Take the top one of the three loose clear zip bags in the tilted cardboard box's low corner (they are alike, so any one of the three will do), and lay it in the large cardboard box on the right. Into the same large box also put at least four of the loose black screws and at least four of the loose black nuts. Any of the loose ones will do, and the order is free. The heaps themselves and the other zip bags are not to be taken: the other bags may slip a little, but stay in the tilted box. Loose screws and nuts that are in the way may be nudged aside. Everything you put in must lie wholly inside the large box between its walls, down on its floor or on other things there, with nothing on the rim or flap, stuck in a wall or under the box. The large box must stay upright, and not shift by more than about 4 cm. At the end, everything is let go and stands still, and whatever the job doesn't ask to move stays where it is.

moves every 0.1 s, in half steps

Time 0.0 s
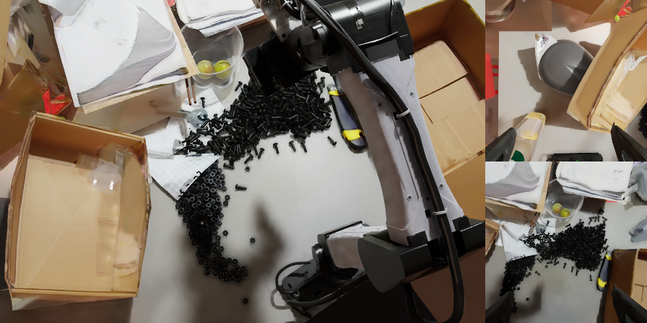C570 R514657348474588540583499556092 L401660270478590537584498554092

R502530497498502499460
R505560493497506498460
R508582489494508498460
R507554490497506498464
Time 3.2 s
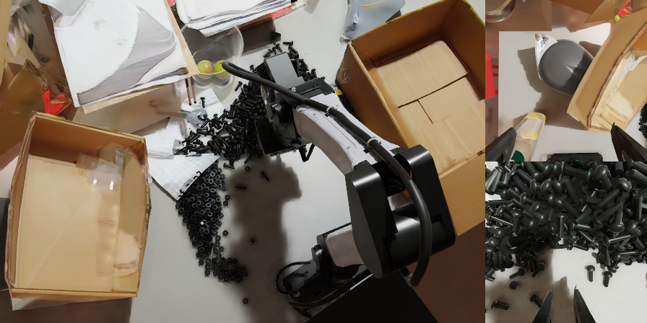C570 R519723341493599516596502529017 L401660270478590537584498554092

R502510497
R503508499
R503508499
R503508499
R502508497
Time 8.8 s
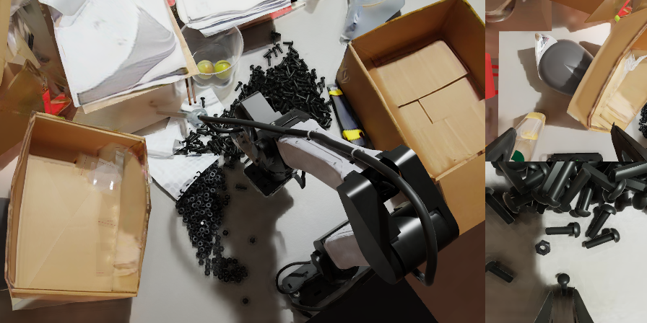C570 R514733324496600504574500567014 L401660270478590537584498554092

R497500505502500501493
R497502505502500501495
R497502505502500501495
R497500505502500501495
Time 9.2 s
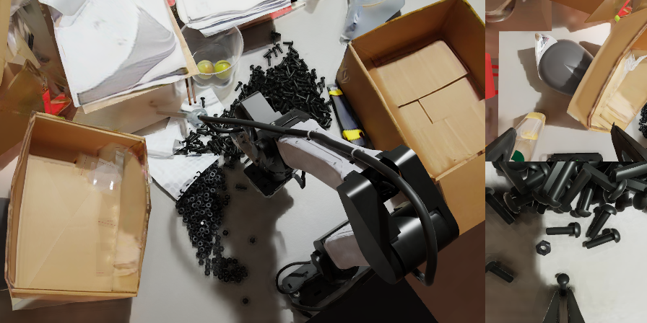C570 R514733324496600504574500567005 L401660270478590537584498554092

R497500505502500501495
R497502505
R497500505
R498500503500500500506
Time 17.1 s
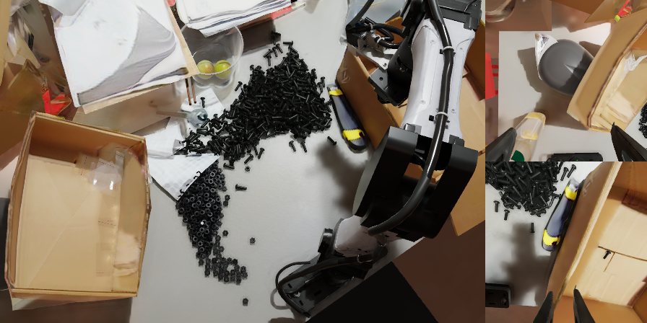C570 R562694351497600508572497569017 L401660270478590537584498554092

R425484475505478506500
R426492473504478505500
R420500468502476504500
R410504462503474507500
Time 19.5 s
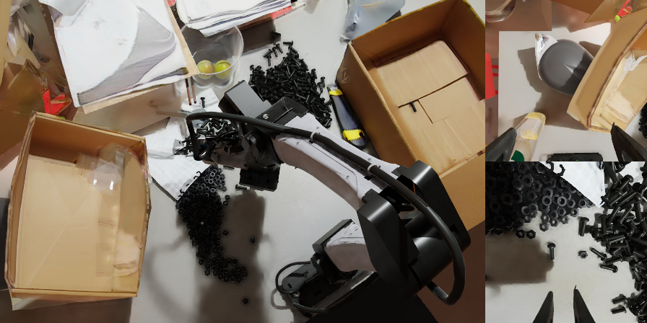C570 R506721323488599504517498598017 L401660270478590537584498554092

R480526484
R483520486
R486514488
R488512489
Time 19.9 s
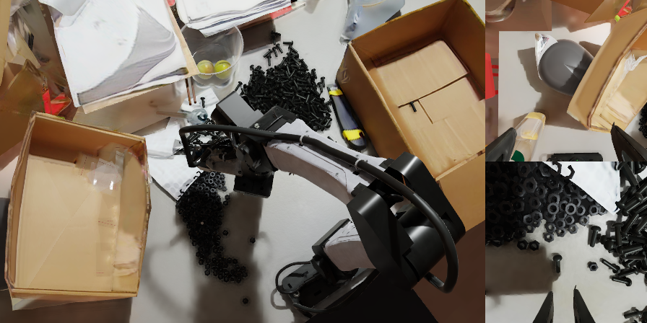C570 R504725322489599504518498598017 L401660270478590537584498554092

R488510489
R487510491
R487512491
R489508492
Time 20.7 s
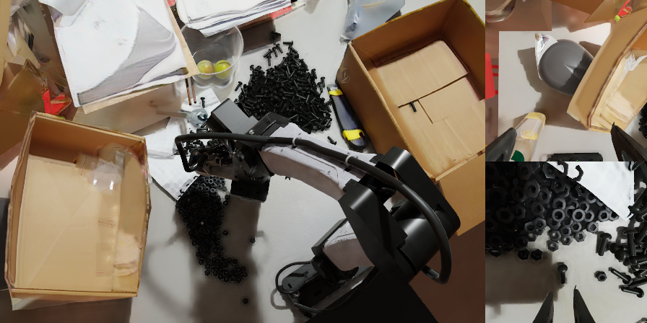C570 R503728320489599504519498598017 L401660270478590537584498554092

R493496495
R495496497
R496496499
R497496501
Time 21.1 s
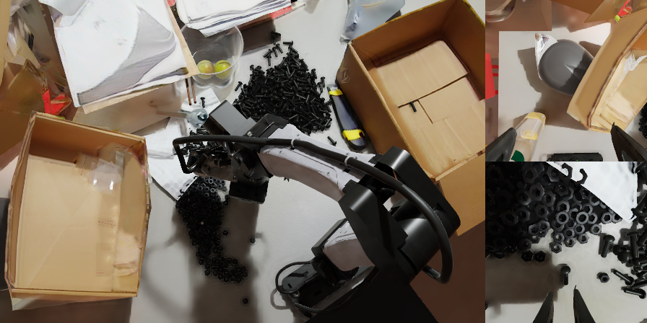C570 R502728320489599504519498598017 L401660270478590537584498554092

R497496501
hold
hold
hold
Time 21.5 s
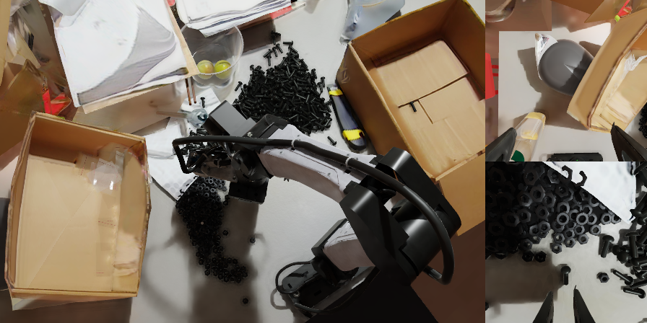C570 R502728320489599504519498598017 L401660270478590537584498554092

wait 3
R501506503
R501512503499500497500
R501518503496500495500
R506522499495500494500
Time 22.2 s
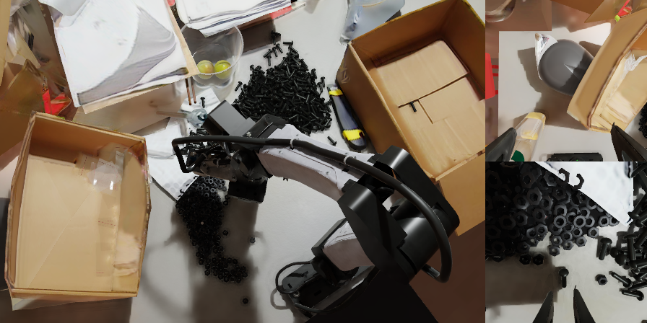C570 R502729320489599504519498598017 L401660270478590537584498554092

R503522499495500494500
R502522501496500495500
R503524499495500494500
R504518498496500495500
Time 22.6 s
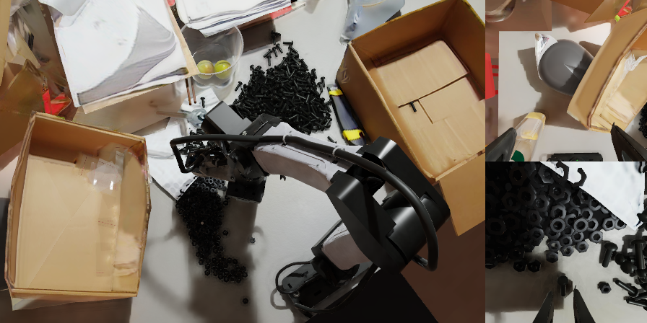C570 R502731321491600503519499598017 L401660270478590537584498554092

R504512498
R502508497
R502508497
R502508497
R504510498
R504508498
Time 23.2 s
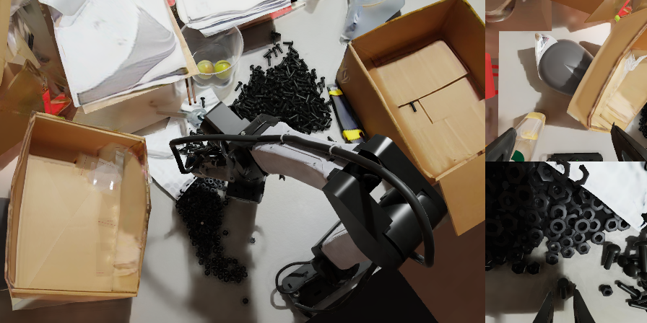C570 R502732321492600503519499598017 L401660270478590537584498554092

R504506498
R503502499
R501502498
hold
R501502498498500499495
R500500500500500500495
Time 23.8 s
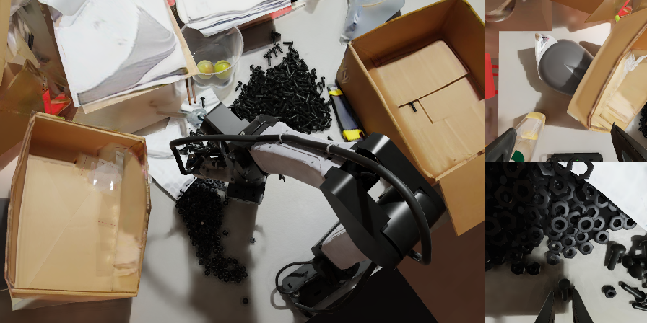C570 R502733320492600502519500598014 L401660270478590537584498554092

R500500500500500500494
R499500502500500500495
R501500503500500500495
R501500503500500500495
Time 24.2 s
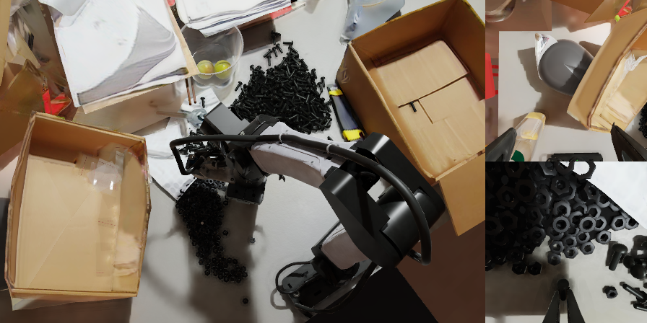C570 R502733320492600501519500598005 L401660270478590537584498554092

R501500503500500500495
hold
hold
R499498502500498500506
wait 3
R495490504505498503500
R492480509507500507500
R506438516507500507500
R517398524507500507500
R534376543509514508500
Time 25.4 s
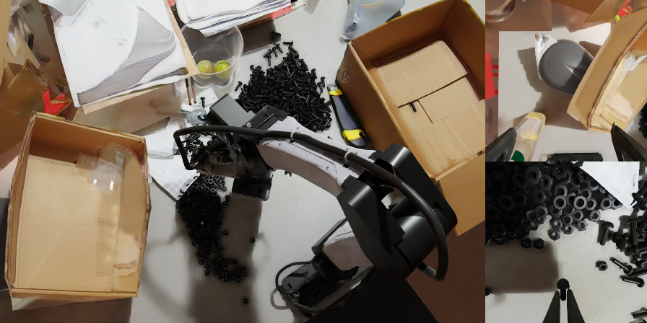C570 R505724321494600501521500598005 L401660270478590537584498554092

R546378556510524510500
R567394558507532507500
R577402558507534507500
R574420551507530507500
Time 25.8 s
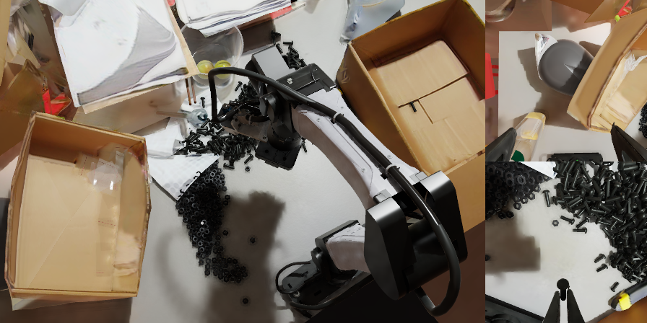C570 R518708330494600504540499592005 L401660270478590537584498554092

R567432544508524506500
R561442538507520507500
R537458523505512506500
R540462523505512506500
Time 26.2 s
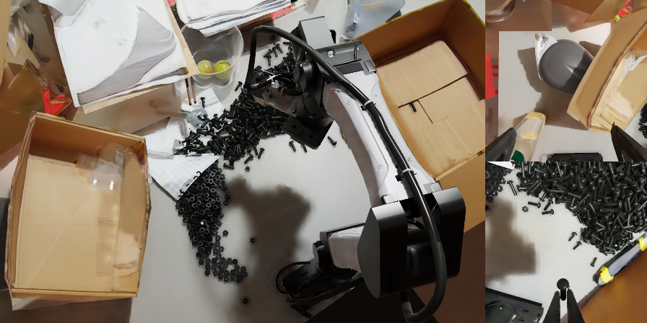C570 R528700336494600507552497586005 L401660270478590537584498554092

R550464523504516505500
R565458533504522505500
R541468521504512505500
R542472520504512505500
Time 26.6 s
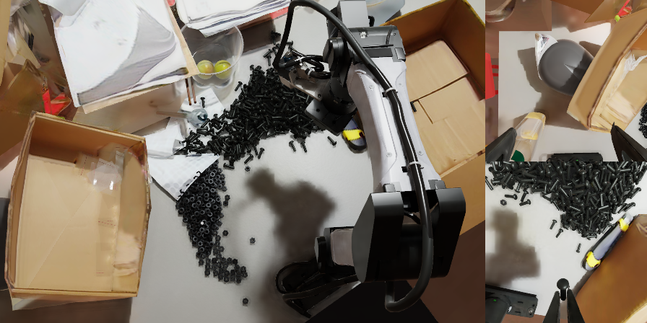C570 R538696341495600508561497579005 L401660270478590537584498554092

R554472520504516505500
R570468529505522503500
R544476521505514503500
R545480516505512503500
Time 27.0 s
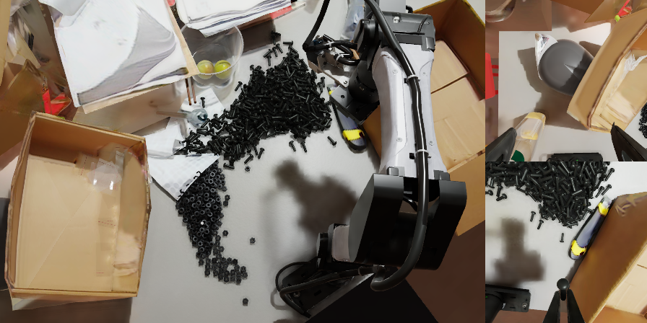C570 R548694345496599509569496572005 L401660270478590537584498554092

R558480518503516502500
R573478524503522502500
R549482517503514502500
R550488513503514502500
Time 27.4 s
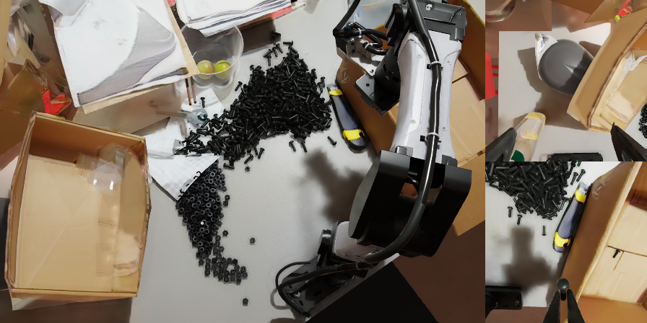C570 R559693348498599510576496564005 L401660270478590537584498554092

R561492513502518504500
R578494518501524503500
R551494514501516503500
R550500513501516503500
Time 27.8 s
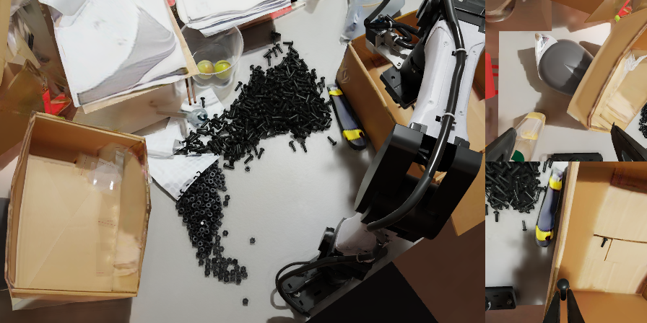C570 R570694350498600508583497556005 L401660270478590537584498554092

R560506512502518501500
R574516513501524503500
R552510509501516503500
R548518511502516501500
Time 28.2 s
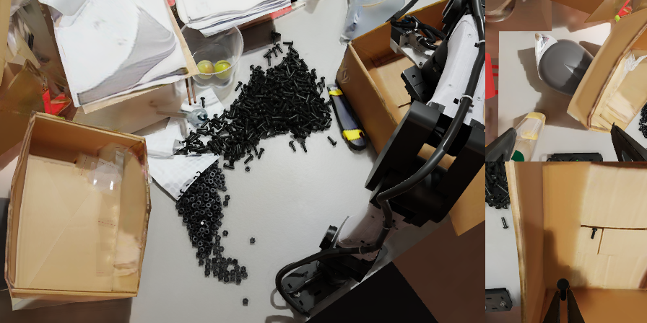C570 R579698351497600505589500547005 L401660270478590537584498554092

R551528514503520499500
R564542513502526501500
R545528505499520502500
R533536501500516500500
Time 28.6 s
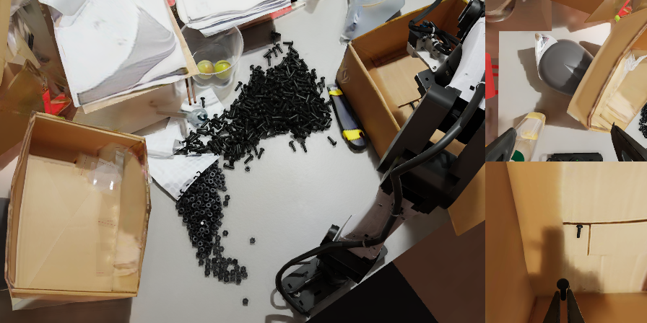C570 R588705353497600505592501539005 L401660270478590537584498554092

R533546506503512499500
R531562497501512503500
R519558486497510505500
R508550489497506505500
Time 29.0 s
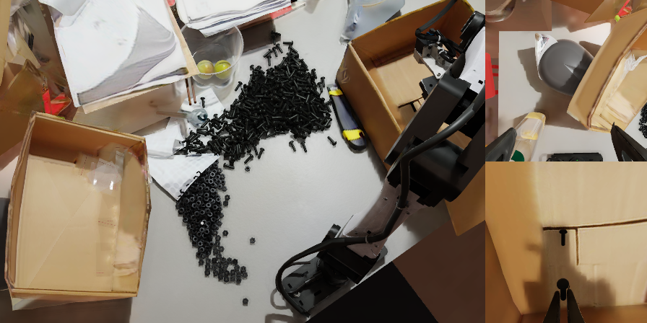C570 R592714354499600506594499535005 L401660270478590537584498554092

R503540492
R503540492
R501538488
R501530491
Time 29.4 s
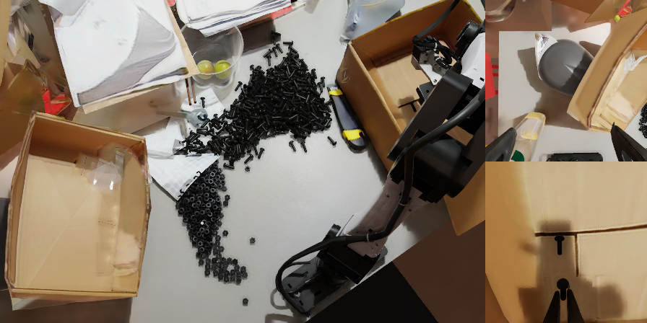C570 R593720355498600506594499535005 L401660270478590537584498554092

R500524490
R501522491
R501522491
R501522491
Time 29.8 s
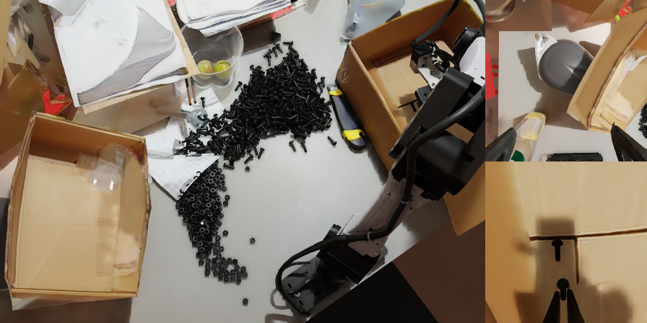C570 R593723355499600506594499534005 L401660270478590537584498554092

R500522490
R500516490
R500510490
R500504490
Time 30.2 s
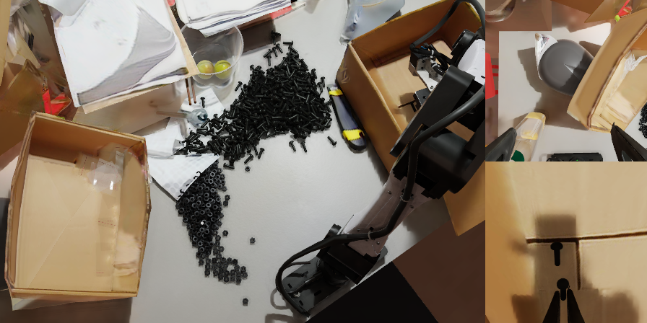C570 R594725355498600506594500534005 L401660270478590537584498554092

R498504492
R498504492
R499502494
hold
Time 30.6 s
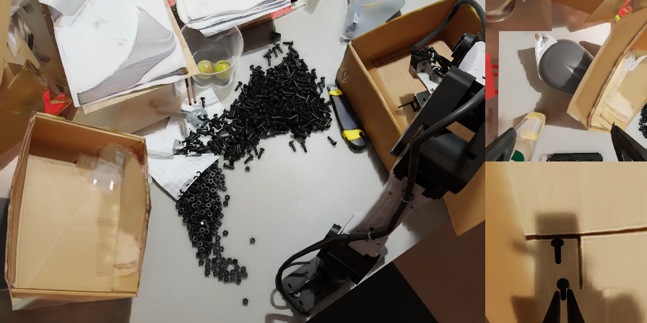C570 R594726353498600505594501534005 L401660270478590537584498554092

hold
hold
R499496502
R499496502
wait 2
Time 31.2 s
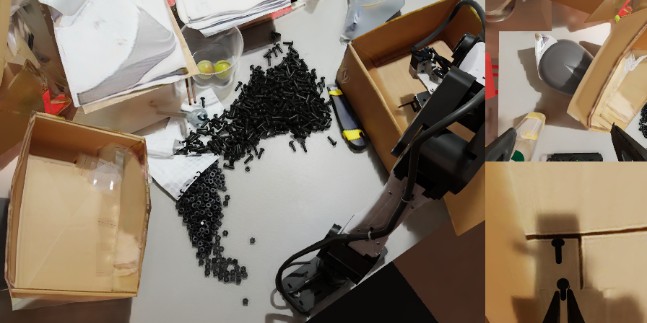C570 R593726353497600505594501534005 L401660270478590537584498554092

hold
R502498501501500498514
R502498501501500498512
R500498500501500498507
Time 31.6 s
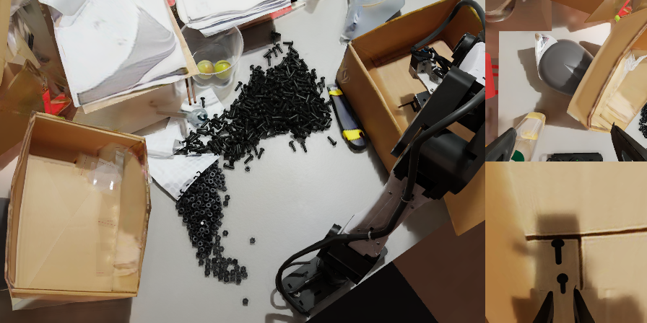C570 R593726353497600505594501534017 L401660270478590537584498554092

hold
R502496501
R502494501
R497448501
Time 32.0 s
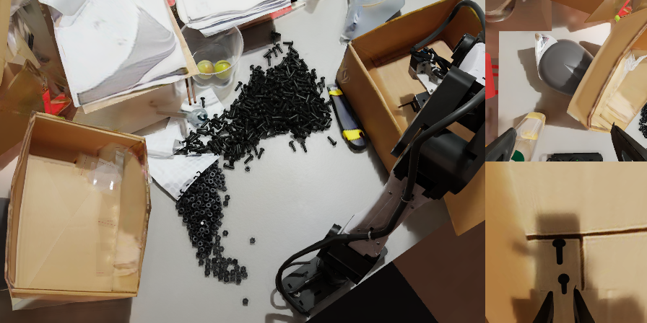C570 R593726353497600505594502534017 L401660270478590537584498554092

R493404500
R484368506507502497500
R477356516512502494500
R448372508513504495500
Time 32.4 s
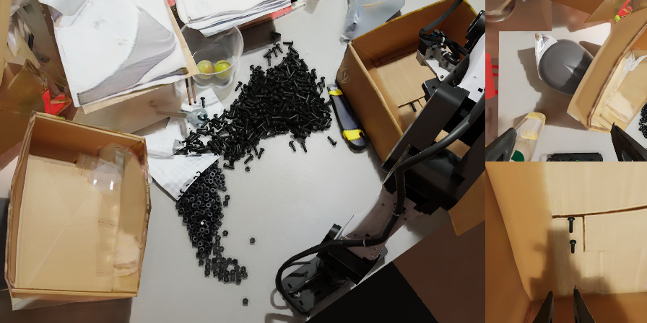C570 R590706350497600505594501533017 L401660270478590537584498554092

R424390504512504496500
R411424499508506498500
R413448498508508498500
R412470493506508502500
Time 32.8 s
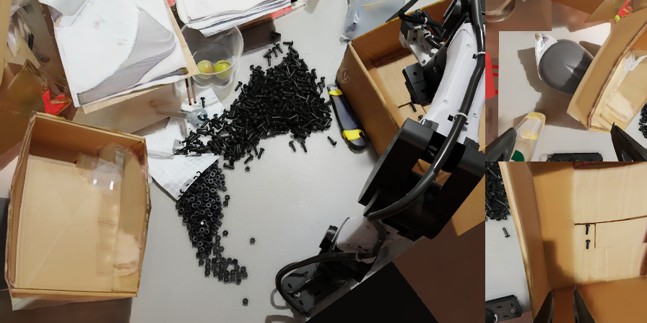C570 R577693350500599513594495534017 L401660270478590537584498554092

R436490487499508504500
R435504484495508507500
R427516483494508505500
R410520482494508505500
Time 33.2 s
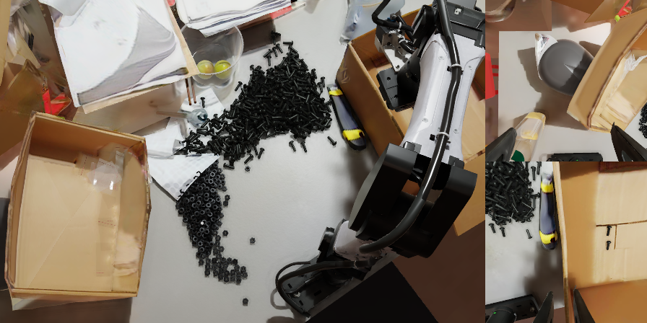C570 R565693347498599512594498533017 L401660270478590537584498554092

R438512488498508503500
R444520490499510502500
R438532488499510502500
R424540484496508502500
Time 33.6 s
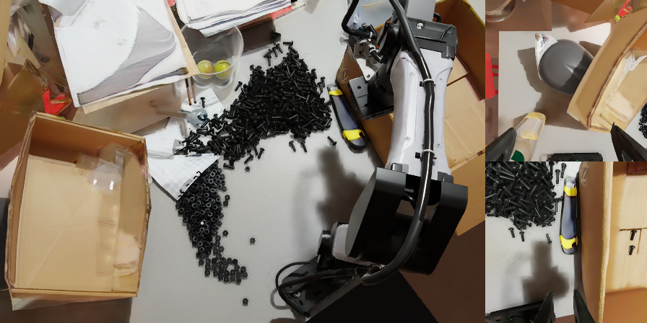C570 R554697345497599513594499533017 L401660270478590537584498554092

R448528488494510501500
R454534490496512499500
R451546490498512499500
R439558482497510498500
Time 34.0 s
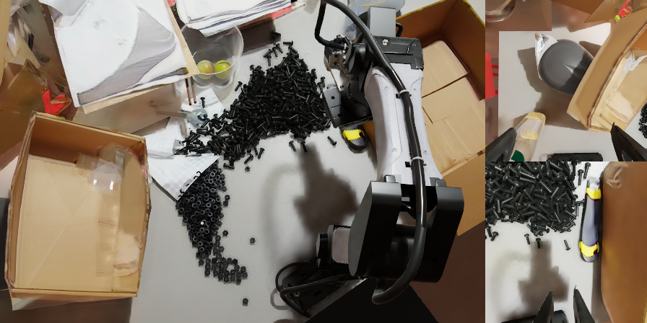C570 R545703343495599513595500532017 L401660270478590537584498554092

R459540486497510498500
R468546487497510498500
R469558493498510496500
R463570487495508497500
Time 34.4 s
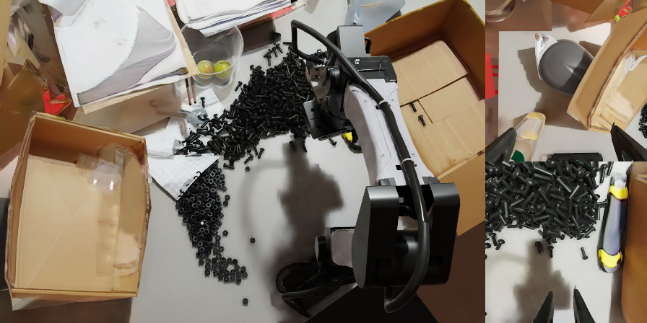C570 R538711342495599515595501530017 L401660270478590537584498554092

R473554486495508497500
R485550487493508495500
R491548492493506495500
R493550493493504495500
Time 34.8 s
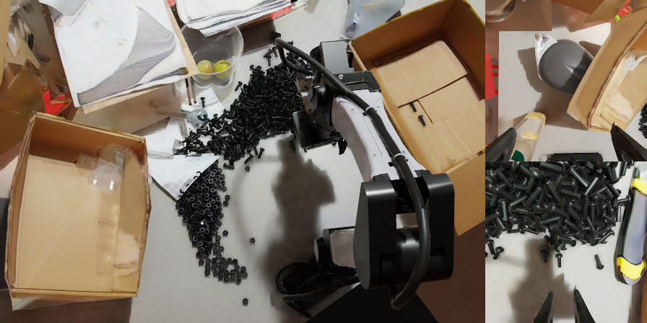C570 R535718341494599515596501528017 L401660270478590537584498554092

R494546491493502495500
R496538492493502495500
R497532491492502494500
R497530493495502494500
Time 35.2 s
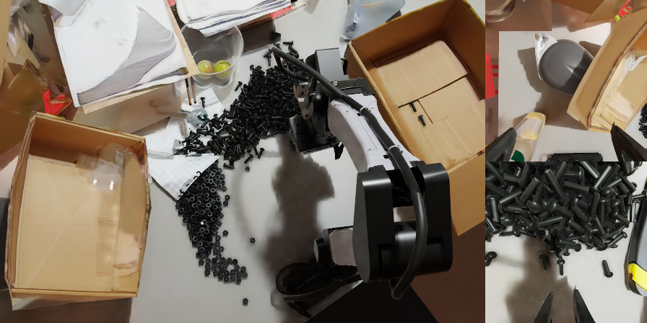C570 R534723341494599515596501528017 L401660270478590537584498554092

R497530493495502494500
R497530493495502494500
R498530492493502495500
R498522492493502495500
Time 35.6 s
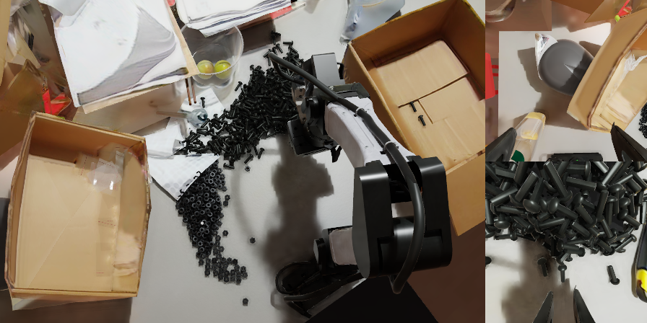C570 R533726341495599515596501528017 L401660270478590537584498554092

R500516493493502495500
R499512494493502495500
R499512494493502495500
R499512494495500494500
